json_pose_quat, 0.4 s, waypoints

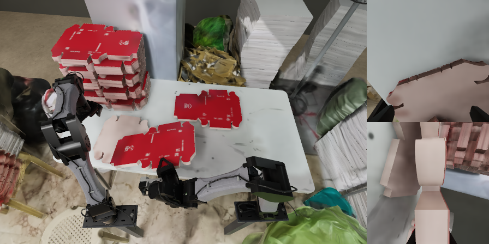R 172 91 136, 89 29 -35, 29 22 93, 19. L 391 433 124, 2 3 -100, 84 -54 0, 88. Camera -155 31 907, 56 -3 -83, -3 -100 1
{"right": {"position": [0.172, 0.091, 0.136], "rotation": [0.362, 0.443, 0.691, 0.441], "gripper": 0.019}, "left": {"position": [0.391, 0.433, 0.124], "rotation": [0.007, -0.877, -0.480, -0.018], "gripper": 0.088}}

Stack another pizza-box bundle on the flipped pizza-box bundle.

{"right": {"position": [0.174, 0.094, 0.149], "rotation": [0.354, 0.463, 0.667, 0.465], "gripper": 0.000}, "left": {"position": [0.392, 0.433, 0.125], "rotation": [0.008, -0.880, -0.475, -0.021], "gripper": 0.087}}
